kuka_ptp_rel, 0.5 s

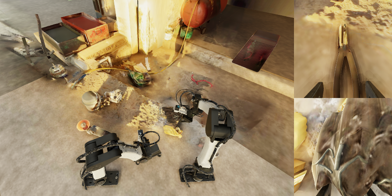R joints -8 111 74 -50 -26 -77, 364 -259 41, 11 43 -90, 94 -35 -5, 40. L joints -71 101 41 -16 -50 -72, 215 52 16, 77 11 -62, 13 -99 -1, 56. Camera -120 35 873, 64 -4 -77, -3 -100 2

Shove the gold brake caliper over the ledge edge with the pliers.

R: PTP_REL {A1 0.19, A2 0.14, A3 0.11, A4 0.15, A5 0.05, A6 0.15}
L: PTP_REL {A1 0.05, A2 -0.01, A3 -0.09, A4 0.13, A5 0.01, A6 0.08}
L: GRIP(55.3)
